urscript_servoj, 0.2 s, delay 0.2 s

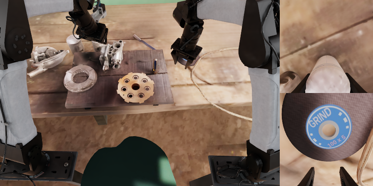R joints 21 131 104 -65 -2 52, 401 -152 20, -4 3 -100, -53 -85 -1, 44. L joints -13 124 97 -42 2 5, 490 196 58, 36 -11 -93, -31 -95 -1, 58. Camera -85 6 559, 53 1 -85, 3 -100 0
servoj([0.3584, 2.2825, 1.8156, -1.1344, -0.0403, 0.9161]) # right
rq_move(135) # right
servoj([-0.2224, 2.1592, 1.6993, -0.7327, 0.0307, 0.0905]) # left
rq_move(100) # left

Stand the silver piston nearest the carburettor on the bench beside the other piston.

servoj([0.3505, 2.3163, 1.8182, -1.1161, -0.0443, 0.9073]) # right
rq_move(27) # right
servoj([-0.2212, 2.1625, 1.6905, -0.7350, 0.0432, 0.0947]) # left
rq_move(49) # left
